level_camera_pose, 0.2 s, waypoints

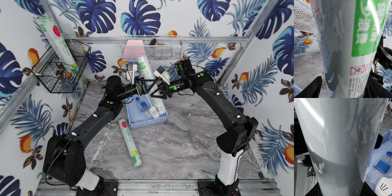R 38 498 437, -89 45 0, 22 44 87, 48. L 18 448 469, 87 -4 49, 37 -60 -71, 75. Camera 808, 0 78 63, 100 0 0
R510625359411545500522544587048 L504612367587496549537440429075

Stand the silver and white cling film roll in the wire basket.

R510625359411545500522544587006 L505610368586494550538441428076
